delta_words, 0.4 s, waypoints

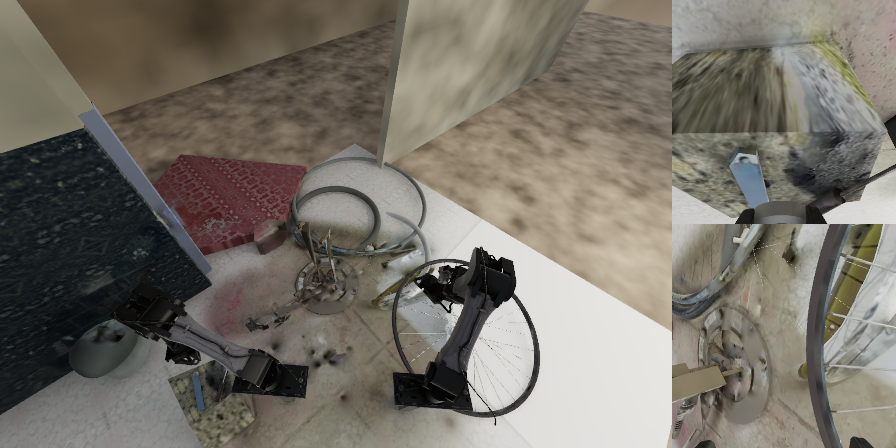R 350 1014 488, -38 74 56, 67 64 -39, 66. L -504 1038 217, 19 93 -30, 90 -5 43, 24. Camera 1276, 0 78 63, 100 0 0

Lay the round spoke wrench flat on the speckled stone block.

R right 0 open 1 L right 36 down 1 near 39 tipaway 3 ccw 4 tipleft 4 close 24
